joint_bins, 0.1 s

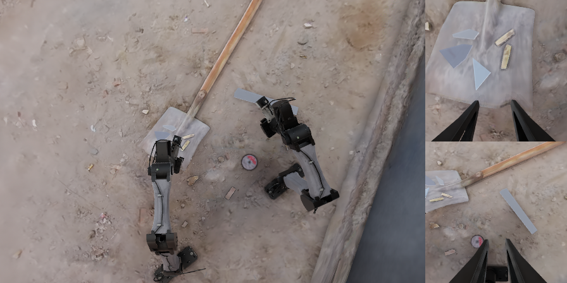R joints -13 71 85 -75 -6 -11, 273 -357 272, 49 1 -87, 0 -100 -1, 30. L joints -35 123 116 -69 5 22, 384 37 132, 16 -19 -97, -84 -55 -3, 55. Camera 202 -43 1484, 10 -8 -99, -60 -80 0

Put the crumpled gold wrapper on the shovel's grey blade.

128 128 128 128 128 128 84 128 106 98 137 139 141 154
